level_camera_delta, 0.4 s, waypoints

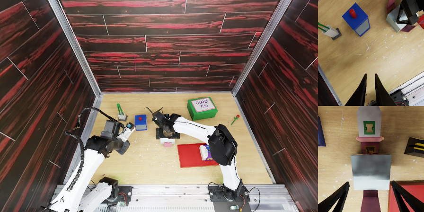R 42 818 430, -2 97 26, 100 1 4, 94. L -190 722 338, 18 88 43, 81 12 -58, 20. Camera 883, -1 77 64, 100 1 0

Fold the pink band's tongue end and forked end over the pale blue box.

R503405536503482523492 L559522494529524516506
